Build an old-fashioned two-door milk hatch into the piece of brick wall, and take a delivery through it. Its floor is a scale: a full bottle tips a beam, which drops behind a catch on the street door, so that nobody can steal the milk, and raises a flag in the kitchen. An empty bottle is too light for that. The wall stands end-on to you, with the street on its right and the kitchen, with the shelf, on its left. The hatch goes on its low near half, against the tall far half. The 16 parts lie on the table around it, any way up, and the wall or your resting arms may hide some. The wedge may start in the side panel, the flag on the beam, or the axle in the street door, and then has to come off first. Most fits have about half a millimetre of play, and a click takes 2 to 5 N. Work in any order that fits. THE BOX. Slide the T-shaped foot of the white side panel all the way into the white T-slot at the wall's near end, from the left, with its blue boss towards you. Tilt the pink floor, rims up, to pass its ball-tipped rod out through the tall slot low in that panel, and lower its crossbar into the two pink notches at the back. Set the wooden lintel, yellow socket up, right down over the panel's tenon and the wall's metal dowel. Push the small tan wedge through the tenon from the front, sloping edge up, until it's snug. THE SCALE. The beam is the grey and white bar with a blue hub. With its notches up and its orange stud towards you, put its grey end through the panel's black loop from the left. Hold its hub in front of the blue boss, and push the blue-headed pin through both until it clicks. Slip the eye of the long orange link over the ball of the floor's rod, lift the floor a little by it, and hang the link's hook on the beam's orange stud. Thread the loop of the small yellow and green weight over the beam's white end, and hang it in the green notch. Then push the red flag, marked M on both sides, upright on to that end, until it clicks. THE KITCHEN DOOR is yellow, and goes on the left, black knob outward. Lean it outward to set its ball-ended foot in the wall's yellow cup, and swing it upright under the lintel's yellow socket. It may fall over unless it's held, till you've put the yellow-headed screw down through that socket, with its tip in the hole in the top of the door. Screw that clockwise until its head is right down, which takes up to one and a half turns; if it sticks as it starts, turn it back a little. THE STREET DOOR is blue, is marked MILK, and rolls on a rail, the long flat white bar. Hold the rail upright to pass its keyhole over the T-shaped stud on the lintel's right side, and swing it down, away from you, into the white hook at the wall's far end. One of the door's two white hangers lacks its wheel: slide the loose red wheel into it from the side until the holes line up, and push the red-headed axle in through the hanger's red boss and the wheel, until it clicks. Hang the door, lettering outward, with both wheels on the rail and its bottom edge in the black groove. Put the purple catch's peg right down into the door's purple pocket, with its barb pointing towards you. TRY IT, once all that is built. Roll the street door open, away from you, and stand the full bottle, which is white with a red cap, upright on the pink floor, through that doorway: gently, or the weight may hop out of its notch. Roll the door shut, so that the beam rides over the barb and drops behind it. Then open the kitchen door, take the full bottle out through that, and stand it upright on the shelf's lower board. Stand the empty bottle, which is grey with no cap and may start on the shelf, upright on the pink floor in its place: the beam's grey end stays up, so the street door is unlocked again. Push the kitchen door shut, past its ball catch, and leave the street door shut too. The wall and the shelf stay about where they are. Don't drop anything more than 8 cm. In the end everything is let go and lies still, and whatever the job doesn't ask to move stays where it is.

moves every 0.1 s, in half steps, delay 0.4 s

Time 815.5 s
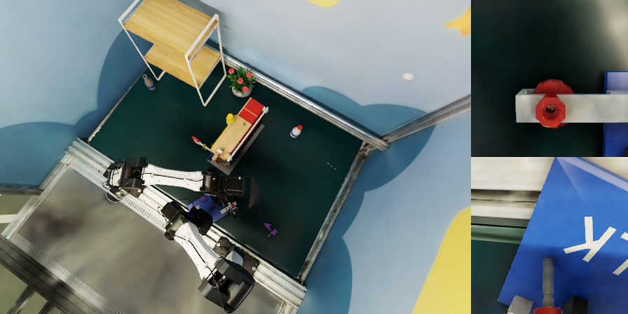C578 R474740235534594510422521559014 L493742254519594473416502447018

R497508502 L509416477462478458500
R497508502 L514418474457478451500
R497508502 L516426476456478450500
R497508502 L508432486454482446500
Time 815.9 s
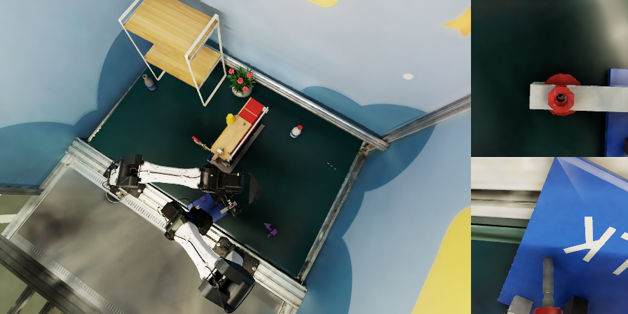C578 R474740235534594510422521559014 L493738255524592470418502442018

R497508502 L503432493455484443500
R497508502 L493434504455488441500
R497508502 L488434510458490437500
R505484497496500498490 L480438517460494438500
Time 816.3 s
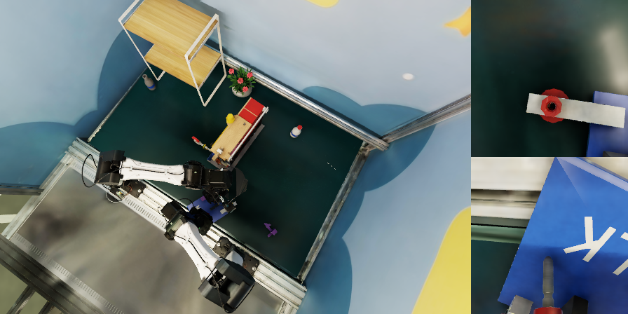C578 R474740235534594510422521559014 L491733253542581459426505433018

R514458489493500493490 L478440521463496438500
R517434496497502492490 L477444524468498442500
R514414508504502495490 L475446523472498444500
R532416525519508500490 L476448518476500451500
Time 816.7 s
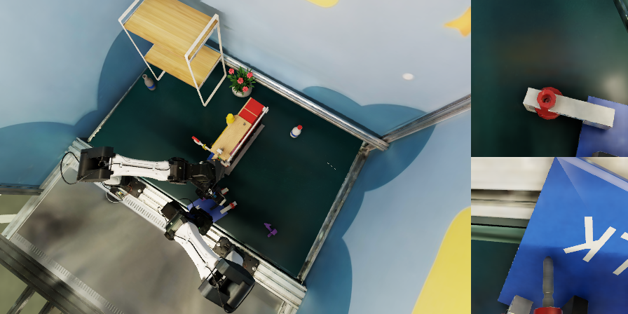C578 R474740235534594510422521559014 L486733255558565451433504426018

R554424537531512500490 L478452514480500458500
R560440538529512498490 L484458508485502465500
R564460545534514497490 L483476506487500475500
R568480547534514497490 L479494504489500483500
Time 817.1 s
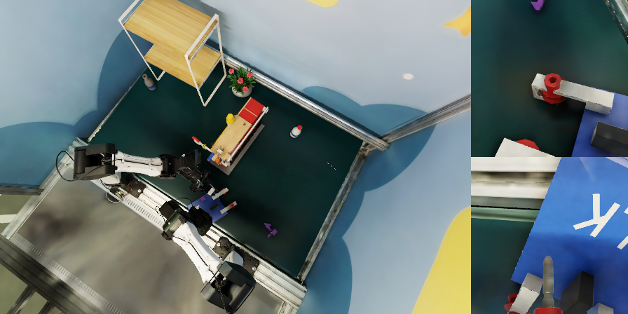C578 R475732236535593510423522560014 L479735261572543446438504421018

R558490543531512497490 L479498504491500489500
R546498539528508499490 L481498503492500491500
R534504535525506498490 L485496502495500492500
R533510529521506499490 L484498501496500493500
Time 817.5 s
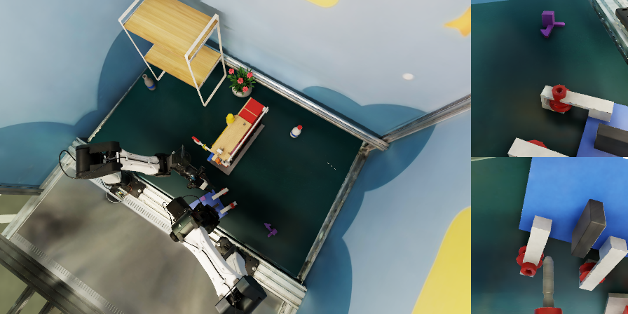C578 R483725241534592520430511570014 L477732263578530445441506420018

R529506527519504500490 L486500500495500496500
R519500526516502499490 L486500500495500496500
R514498522516500499490 L487498499
R513498518513500499490 L489496498
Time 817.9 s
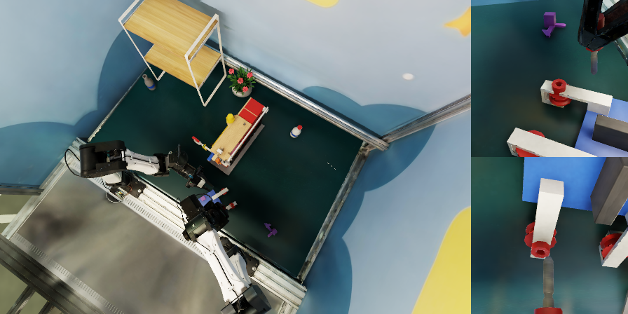C578 R491726244537590526435505576014 L476734264579527445441505419018

R516498514511502498490 L489494498
R517498513510502496490 L491494496
R516498514510502496490 L491496496
R514498510510500496490 L492496498
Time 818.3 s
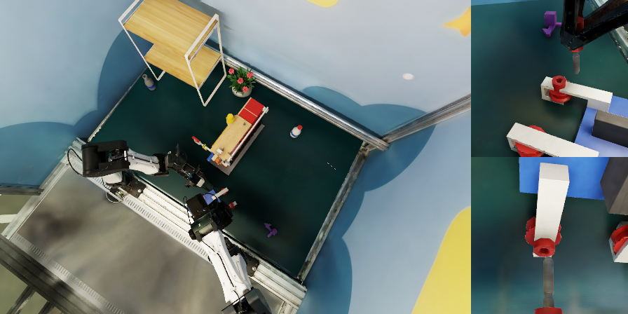C578 R495729245538588528438501579014 L475734265579526445442504419018

R509494511508498497490 L494496499
R505490511509498499490 L497496499
R503488512508498497490
R503490512508498497490
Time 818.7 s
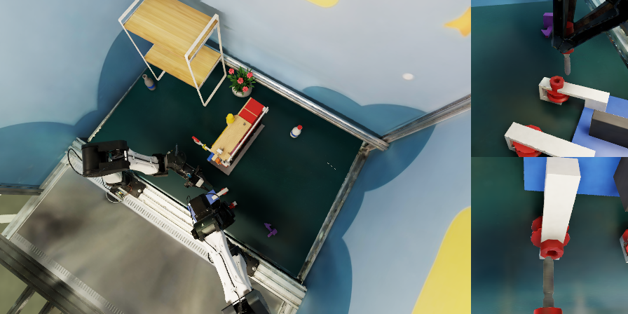C578 R497730245539588528440501580014 L474734265579525445442504419018

R503490512508498497490
R503490512506498498490
R502490511506498498490
R502492506
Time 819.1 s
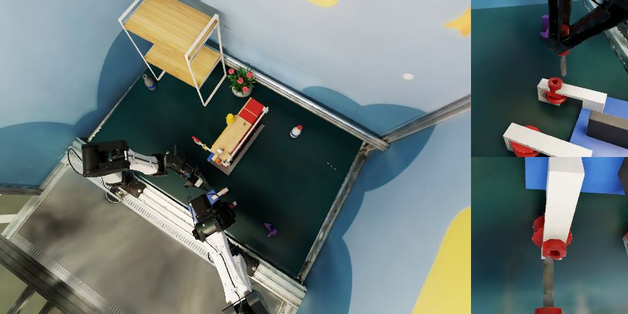C578 R498731245539588529441500580014 L474734265579524444442504419018

R500494504
R499498503
hold
hold
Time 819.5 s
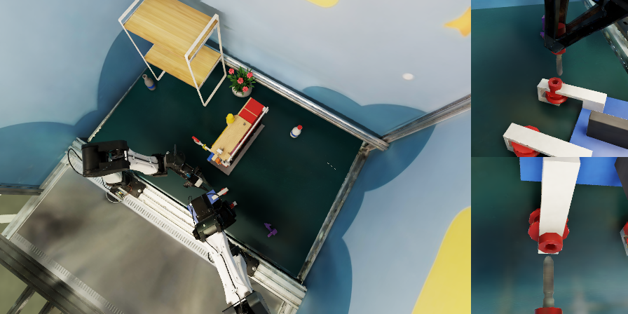C578 R498730246539587531440499580014 L474734265579524444442504419018

hold
hold
R500504500
R501510502497498499490
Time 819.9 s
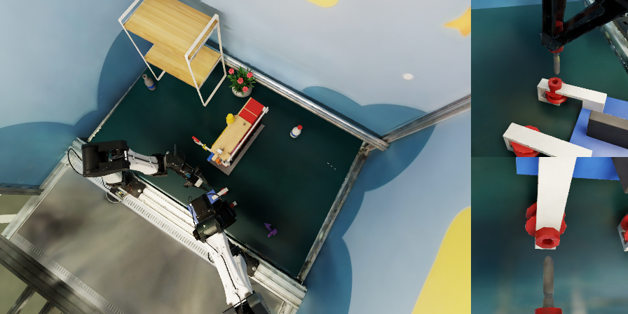C578 R499730247539586532440498580014 L473734265579524444442504419018

R501514502
R503518501494500499490
R503518498
R503514498
R502512496
R501510494
R501510494
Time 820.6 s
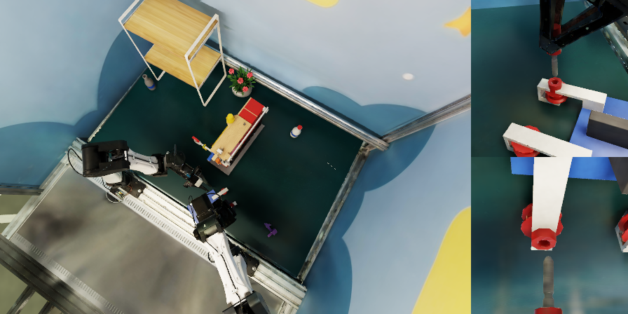C578 R499730248539586533439497579014 L473734265579524444442504419018

R501510494
R501508494
R500506496
R499504498
hold
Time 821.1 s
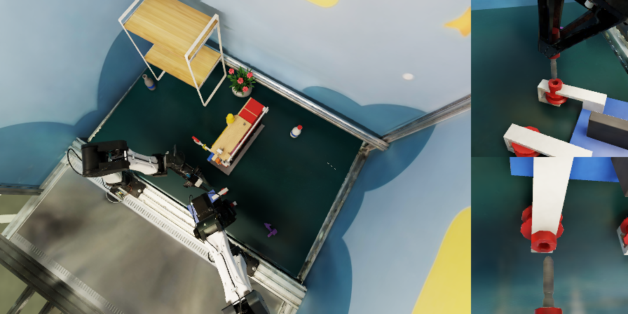C578 R499731248540586532439498580014 L474734265579524444442504419018

hold
hold
hold
hold
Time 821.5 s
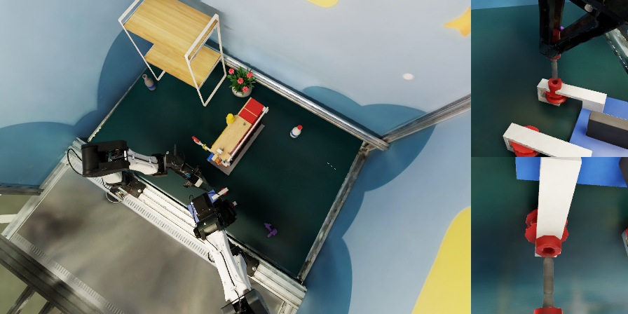C578 R499732247540586531440500580014 L473734265579524444442504419018

R498504504501500502490
R495508508504498502490
R495514508
R497516507
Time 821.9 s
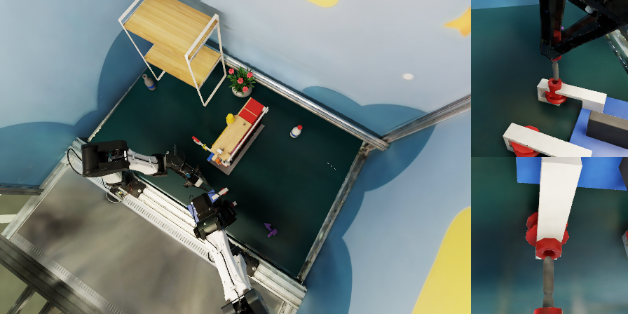C578 R499732247540587530440500580014 L473734265579524444442504419018

R497514507
R495514508
R495514508
R496514505
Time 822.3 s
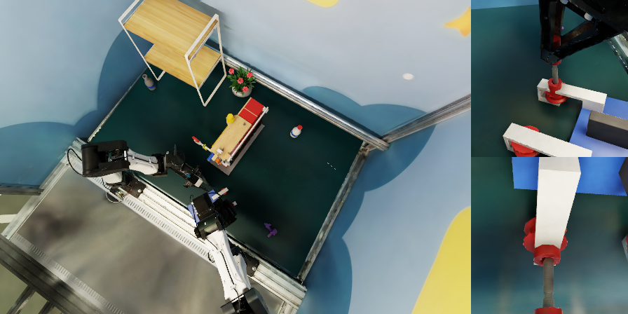C578 R499733247539587531439499580014 L473734265579524444442504419018

R496514505
R498514504
R498514504
R498516501
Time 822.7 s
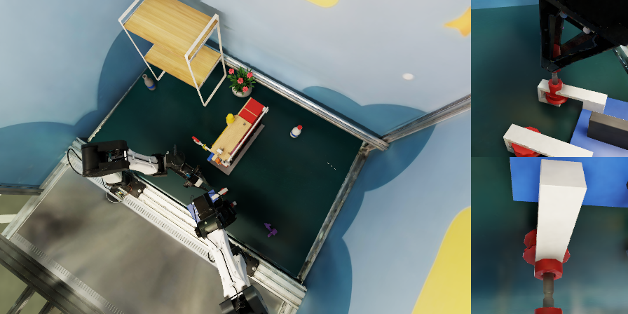C578 R499736248539587531439499579014 L473734265579524444442504419018

R500516500500500500490
R500516500
R500510500
R499508498
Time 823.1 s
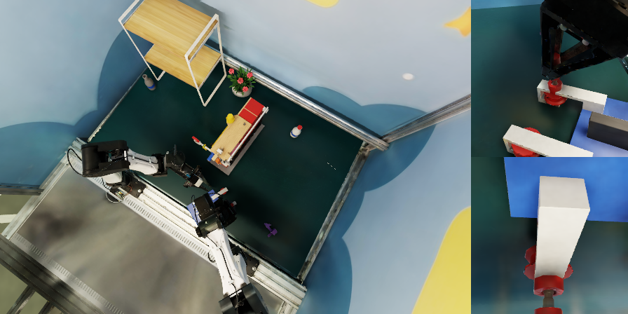C578 R499738248539587532439498579014 L473734265579524444442504419018

R499506498
R499504498
R499504498
hold
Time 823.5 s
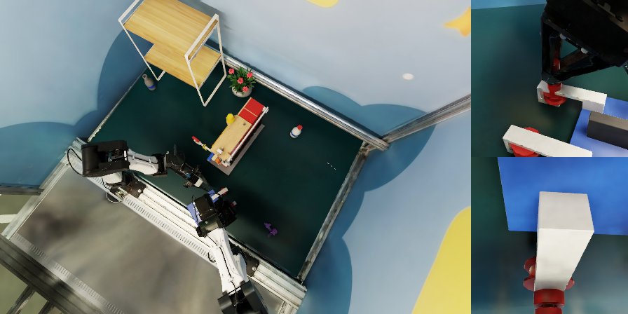C578 R499740248539586532439498579014 L473734265579524444442504419018

hold
R499506498
R499508498
R499510498
R501512497
R500500500500500500490
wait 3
R498500501500500500514
R498500501500500500512
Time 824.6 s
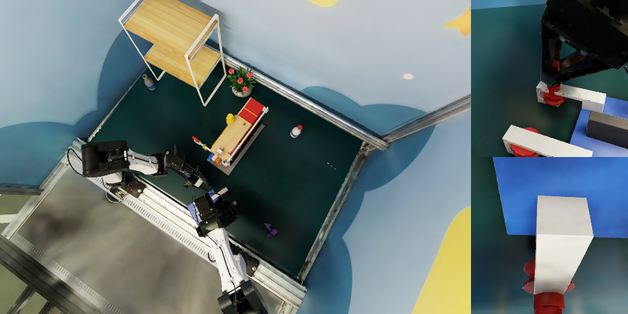C578 R499740248539586532439498579014 L473734265579524444442504419018

R497500502501500502510
hold
R499496503
R501496502
R501496502
R499496503
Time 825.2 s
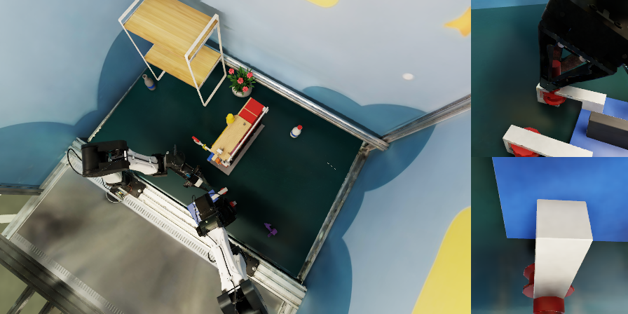C578 R499741248539586532439499579026 L473734265579524444442504419018

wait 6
R495478482496504498500 L484504515510494508500
R490458461493508497500 L466508529518486517500
R479446463498518504500 L445496544526478519500
R474444474505528511500 L436492552529474520500
R487464480504528510500 L449508542522480519500
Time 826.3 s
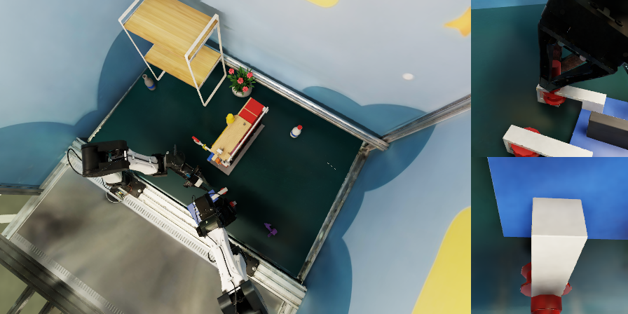C578 R499741248539587532439498579026 L473734265579525444442504419018

R493482485503532512500 L447512540521480522500
R495492492504536517500 L444512543522478524500
R492494498505534518500 L443506541520480520500
R489494502505536518500 L447488548524478516500
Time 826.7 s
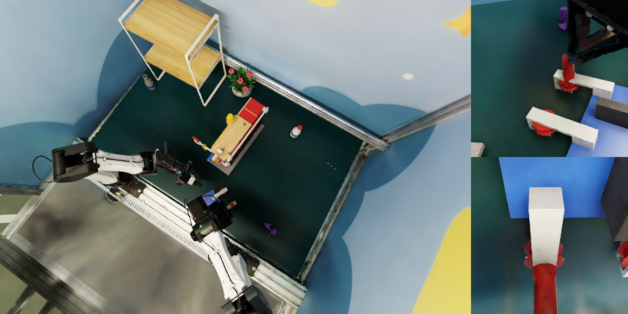C578 R495733245538587531444494583026 L466727270584531456450513414018

R492496498505538518500 L449492551524474516500
R492496498502538518500 L453494549524474516500
R492496498503542519500 L461476551530470510500
R492496498503548519500 L468468554533466507500
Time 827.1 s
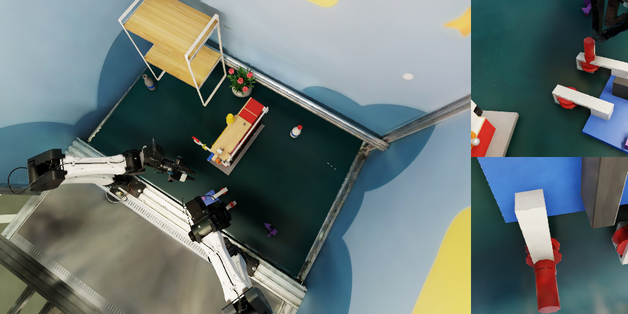C578 R494732244536589529455489589026 L460722276587537468458520411018

R490496499504552521500 L474458557539462506500
R489496498502556522500 L478450559540460503500
R489496498502556522500 L481452552543458504500
R489496498502558522500 L481454552543456504500
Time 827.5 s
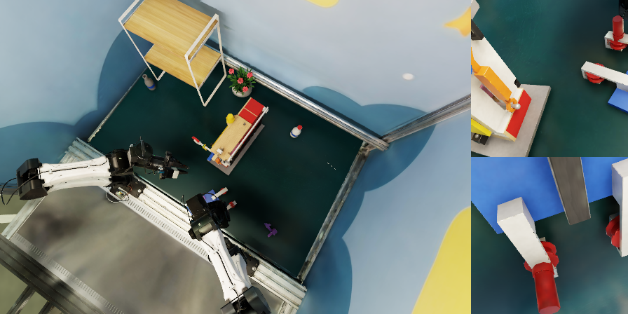C578 R493732244533591526472483595026 L452718282589542484469531410018

R489498498502558522500 L483452551543454504500
R487498499502558522500 L482448554544450503500
R487496499501558521500 L479444553543450501500
R486496500501560521500 L478442552545448500500
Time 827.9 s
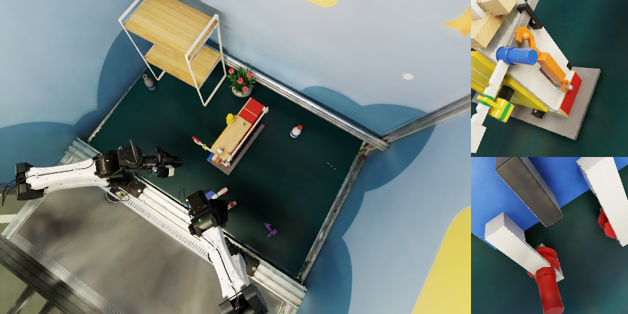C578 R491731244529593520502478598026 L448710290590542511488550414018

R486496500500560519500 L478440552544450498500
R487496499500560519500 L480438546542452499500
R487496499500560519500 L485446540538458500500
R487496499499560517500 L490446530534464497500
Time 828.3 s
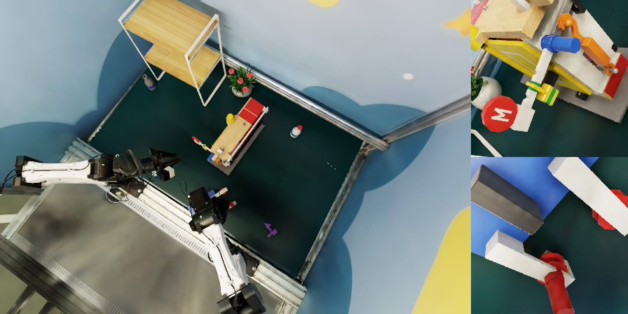C578 R490731244525596515529477593026 L446704294586538535501567425018

R486496500499560517500 L495454522526472496500
R486496500499562517500 L500458514521478496500
R486496500498562515504 L503464512513484494500
R486494500496562517500 L503464508509490492500
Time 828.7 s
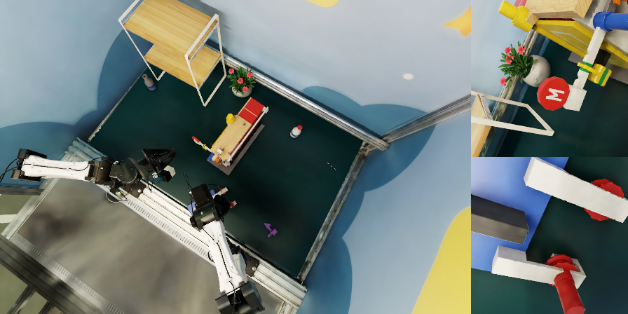C578 R489731244521597511555479581026 L443698298577530557512580442018

R487496501496562517500 L506468506505494492500
R487496501495562515500 L507472503502496492500
R486496500495560515500 L507474500502498492500
R485494502494560513500 L507474500500498493500
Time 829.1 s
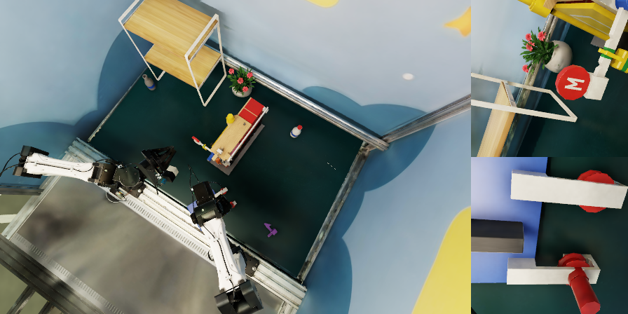C578 R487731244516598507577483562028 L442697300571526566515586451018

R487494501494562513500 L509478499501498494500
R485494502494562513500 L506486498
R487494501494562513500 L503496498
R487494501491562513500
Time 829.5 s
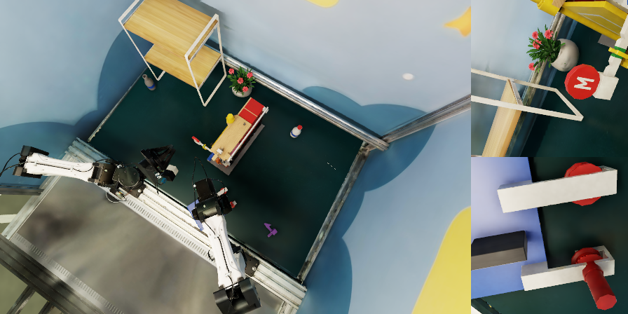C578 R485730244511599502592489538029 L442695300570524568517587453018

R486494504491562513500
R486494504490562511500
R485494502490562511500
R487494501489562512500
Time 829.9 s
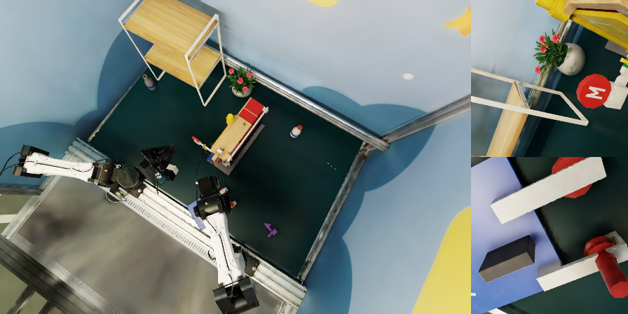C578 R484730244506600499599494515029 L443693300570522568519586453018

R487494501488562510500
R488494503488562510500
R485494502486560509500
R486494504486560509500
